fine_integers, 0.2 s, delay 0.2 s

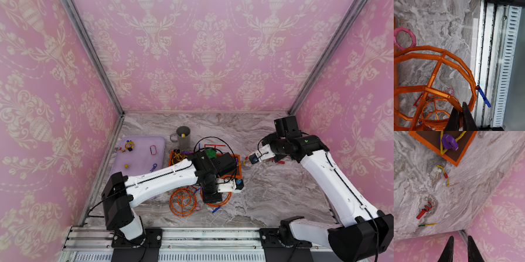R 309 -239 237, 55 8 -83, 71 48 51, 18. L 115 -11 174, -11 -24 -96, -99 -3 12, 5. Camera -120 58 882, 63 0 -78, 0 -100 0
30898,-23896,23732,13146,22889,4889,1759,11459,-1072,17414,20854,-19918,1293,519

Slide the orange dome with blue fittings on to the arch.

24831,-12115,22797,8193,25927,5980,1651,14212,2693,15109,13685,-21736,3465,0
